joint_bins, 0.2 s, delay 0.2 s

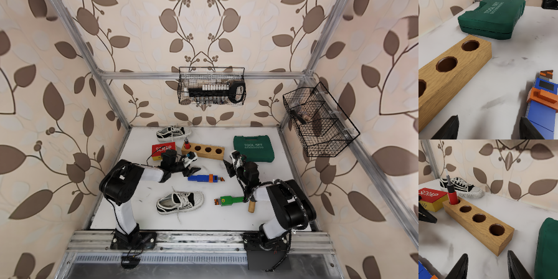R joints 16 90 22 56 -15 -4, 370 -147 137, 83 52 -20, 53 -85 0, 43. L joints -25 110 47 30 34 25, 375 30 75, 40 -80 -44, -91 -41 -7, 62. Camera -123 -57 912, 63 1 -77, 1 -100 -1

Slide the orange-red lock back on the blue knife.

128 128 128 128 128 128 117 124 131 141 103 135 141 172
